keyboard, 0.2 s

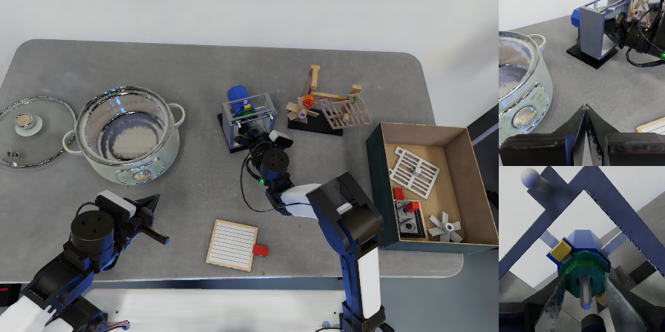R 38 748 488, -34 3 94, 65 73 21, 36. L -162 677 235, 43 45 78, 88 0 -48, 0. Camera 852, 5 90 43, 100 -6 0

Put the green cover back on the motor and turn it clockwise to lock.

R> d2 s4 x36
